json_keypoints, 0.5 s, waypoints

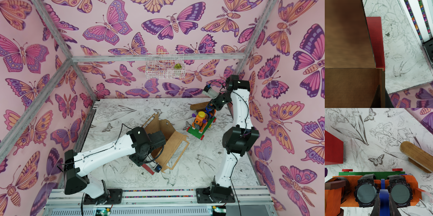R 430 -307 260, 28 43 -86, 76 -64 -7, 12. L 147 88 197, 11 15 -98, -79 61 1, 3. Camera -107 -27 906, 63 0 -77, -1 -100 -1
{"right": {"points": [397.0, -357.9, 362.8, 418.2, -296.4, 260.8, 442.4, -316.7, 258.5]}, "left": {"points": [133.7, 69.2, 314.5, 138.1, 94.6, 196.7, 155.9, 80.8, 196.6]}}

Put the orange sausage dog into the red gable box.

{"right": {"points": [391.6, -352.8, 383.4, 424.5, -287.5, 287.7, 440.2, -299.8, 286.8]}, "left": {"points": [134.0, 71.6, 302.5, 141.6, 98.9, 185.4, 157.5, 86.8, 185.3]}}
